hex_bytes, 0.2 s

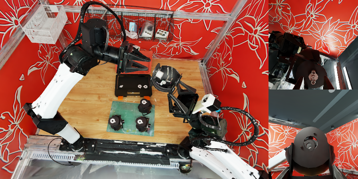R 147 402 257, -61 -70 37, 52 -1 85, 59. L 47 362 332, 96 9 -26, 17 -93 31, 29. Camera 897, 2 84 54, 100 -2 0

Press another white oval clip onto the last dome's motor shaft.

7887747D990673A91B80A7FC8047FD7DF8047F2B2B
